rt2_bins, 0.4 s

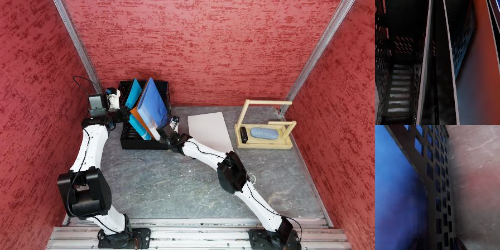R 481 161 77, 73 23 -64, -1 -94 -35, 31. L 475 338 265, 79 -23 -57, -7 -95 29, 21. Camera -110 66 895, 63 -1 -78, 0 -100 2

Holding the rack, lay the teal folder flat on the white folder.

0 129 128 129 128 127 127 255 128 128 132 128 128 129 255
